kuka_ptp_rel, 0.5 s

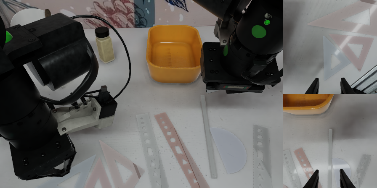R joints 43 86 66 -54 16 47, 261 -123 117, 36 -2 -93, -9 -100 -2, 35. L joints -44 76 47 -60 0 12, 147 162 64, 0 -2 -100, -83 -55 1, 33. Camera 8 18 360, 70 2 -71, 0 -100 -3

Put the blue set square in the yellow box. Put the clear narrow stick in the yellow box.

R: PTP_REL {A1 -0.05, A2 0.23, A3 0.15, A4 -0.11, A5 -0.03, A6 0.07}
R: GRIP(33.9)
L: PTP_REL {A1 -0.45, A2 1.09, A3 -2.79, A4 3.54, A5 -0.07, A6 -0.23}
L: GRIP(31.2)
